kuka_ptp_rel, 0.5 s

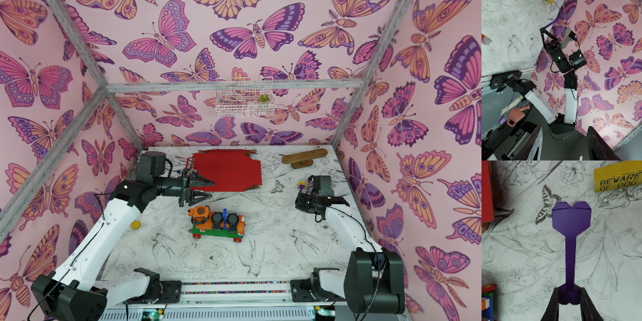R joints -2 73 44 -31 -13 15, 307 -271 111, 49 21 -85, -15 -94 -32, 21. L joints -18 70 70 -40 61 -80, 237 75 343, 9 -95 -31, 48 -23 85, 45. Camera -107 -27 906, 63 0 -77, -1 -100 -1

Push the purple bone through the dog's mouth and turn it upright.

R: PTP_REL {A1 8.16, A2 -3.59, A3 -5.52, A4 18.87, A5 -7.31, A6 -17.32}
R: GRIP(0.0)
L: GRIP(45.6)
